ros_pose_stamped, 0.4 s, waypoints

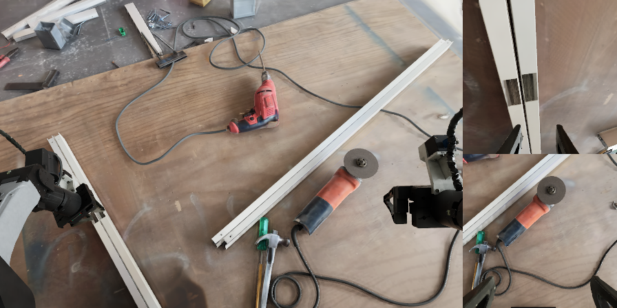R 270 -351 328, 48 1 -88, -1 -100 -1, 93. L 348 354 91, 8 -25 -97, 54 -80 25, 35. Camera 78 -15 865, 49 0 -87, -3 -100 -2
right_pose: {position: {x: 0.2699, y: -0.3509, z: 0.3277}, orientation: {x: -0.968, y: 0.006, z: -0.250, w: 0.005}}
right_gripper: {position: 0.0932}
left_pose: {position: {x: 0.3484, y: 0.3537, z: 0.0907}, orientation: {x: 0.949, y: 0.287, z: 0.001, w: 0.131}}
left_gripper: {position: 0.0347}

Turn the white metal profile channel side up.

left_pose: {position: {x: 0.3431, y: 0.3533, z: 0.0865}, orientation: {x: 0.945, y: 0.295, z: -0.016, w: 0.139}}
left_gripper: {position: 0.0339}
